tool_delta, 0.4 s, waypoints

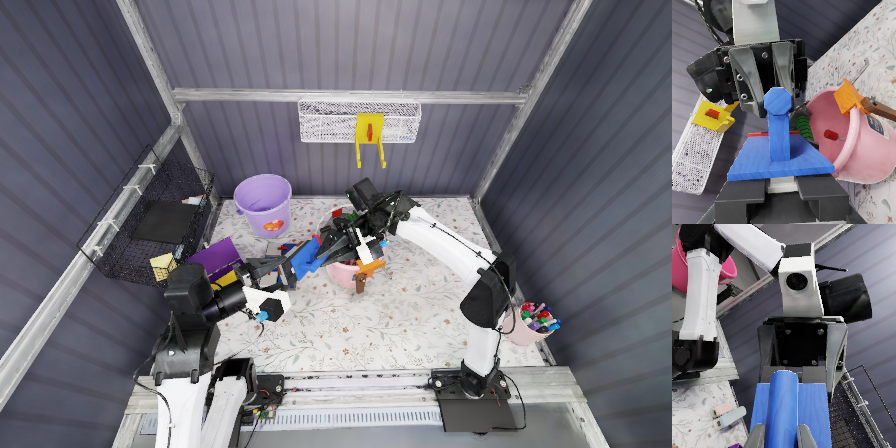R -26 512 333, -76 3 -65, -37 -84 39, 17. L -109 519 301, 78 16 60, 18 87 -46, 56. Camera 878, 1 76 64, 100 -1 0

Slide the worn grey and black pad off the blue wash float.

R488499474497491504483 L503508470504496489459
